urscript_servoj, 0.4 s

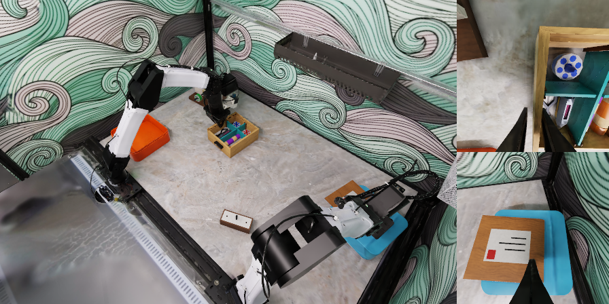R joints -18 101 64 -12 -5 -7, 441 -440 115, 65 -14 -75, -18 -98 2, 0. L joints -9 129 104 -59 -1 -7, 452 223 53, 11 -1 -99, -5 -100 0, 23. Camera -96 -360 821, 46 44 -77, 69 -72 0
servoj([-0.3213, 1.7661, 1.1216, -0.2147, -0.0837, -0.1209]) # right
rq_move(255) # right
servoj([-0.1635, 2.2481, 1.8155, -1.0340, -0.0097, -0.1274]) # left
rq_move(192) # left

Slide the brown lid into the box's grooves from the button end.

servoj([-0.1383, 1.7738, 1.1254, -0.2211, 0.2151, -0.0843]) # right
rq_move(250) # right
servoj([-0.1714, 2.2238, 1.8101, -1.0656, -0.0046, -0.1186]) # left
rq_move(190) # left
